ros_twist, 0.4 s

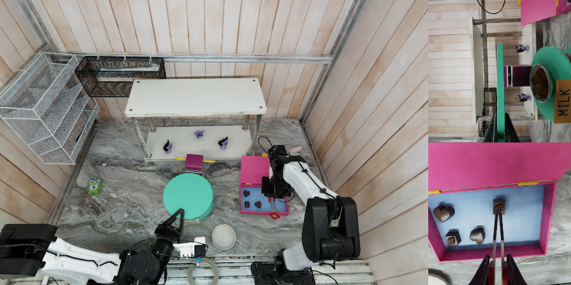R 263 -299 80, 6 -1 -100, -16 -99 0, 19. L 143 31 212, 92 -39 0, 1 2 -100, 6. Camera -118 -57 882, 63 -2 -78, -2 -100 1

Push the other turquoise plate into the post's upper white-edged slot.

right_twist: {linear: {x: 0.000, y: 0.000, z: 0.000}, angular: {x: 0.00, y: 0.00, z: 0.00}}
right_gripper: {position: 0.013}
left_twist: {linear: {x: 0.014, y: -0.002, z: -0.029}, angular: {x: 0.07, y: 0.01, z: 0.00}}
left_gripper: {position: 0.000}
